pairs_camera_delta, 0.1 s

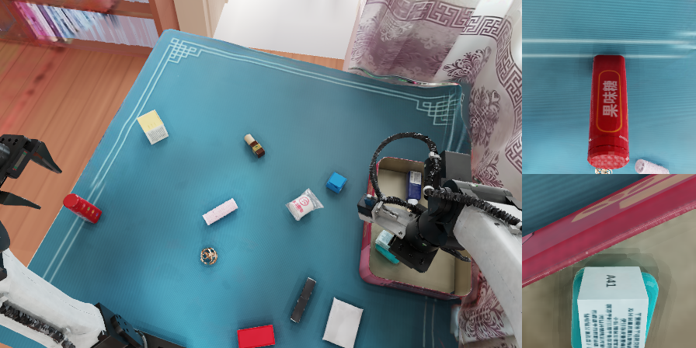R 267 140 661, -1 41 91, 60 -73 33, 23. L -384 23 614, 36 48 80, 28 -87 39, 67. Camera 699, 0 -42 -91

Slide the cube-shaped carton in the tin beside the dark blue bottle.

R: position x=+0 y=-9 z=-16 rotation rx=+0.3 ry=+0.0 rz=+0.0 grip=-2 | L: rotation rx=+0.1 ry=+0.0 rz=+0.0 grip=+1
